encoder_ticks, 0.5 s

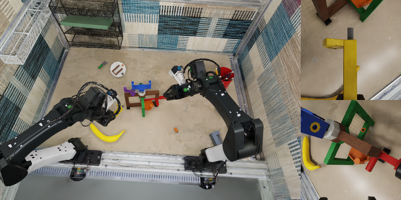R joints 17 81 65 -46 -39 -3, 281 -104 194, 15 71 -69, 55 -64 -54, 39. L joints -41 50 49 -59 6 -12, 155 151 173, 30 -40 -86, -53 -82 20, 12. Camera -184 -28 946, 49 1 -87, 6 -100 2
2244,2965,2791,1523,1601,2018,39,1578,2615,2603,1381,2114,1909,12

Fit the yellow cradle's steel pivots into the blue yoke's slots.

2252,2943,2777,1552,1614,2004,40,1571,2614,2607,1417,2139,1912,0
